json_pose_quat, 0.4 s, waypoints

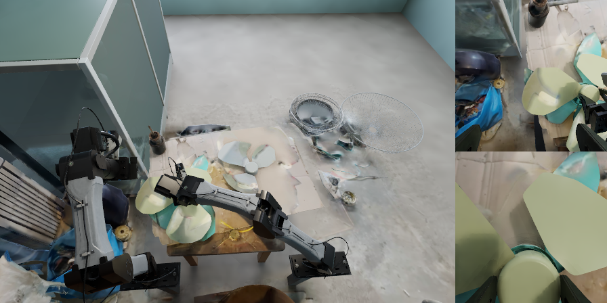R 282 176 96, 50 12 -86, 24 -97 1, 59. L 273 354 305, 47 1 -88, 1 -100 0, 92. Camera -142 31 987, 56 -3 -83, -6 -100 -1
{"right": {"position": [0.282, 0.176, 0.096], "rotation": [0.028, -0.956, -0.118, -0.266], "gripper": 0.059}, "left": {"position": [0.273, 0.354, 0.305], "rotation": [0.003, -0.970, -0.003, -0.242], "gripper": 0.092}}

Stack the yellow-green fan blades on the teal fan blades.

{"right": {"gripper": 0.085}}
